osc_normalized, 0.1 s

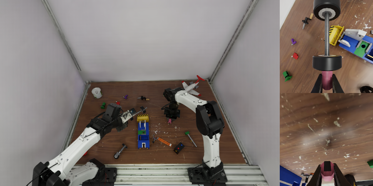R 322 -140 45, -21 6 -98, -26 -97 -1, 22. L 269 153 167, 54 -34 -77, -80 -50 -34, 17. Camera -110 37 879, 64 3 -77, 1 -100 -4

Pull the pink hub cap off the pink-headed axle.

[0.002, -0.004, 0.000, 0.000, 0.000, 0.000, 1.00, 0.000, 0.000, 0.000, 0.000, 0.000, 0.000, 1.00]
